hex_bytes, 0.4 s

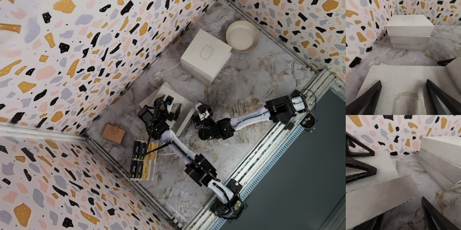R 115 1104 223, -55 31 78, 81 -2 58, 69. L -6 1063 243, 44 43 79, 87 1 -49, 90. Camera 1164, 0 99 16, 100 0 0

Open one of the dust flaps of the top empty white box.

80B81281480080080041D81680281780A7F88150BE
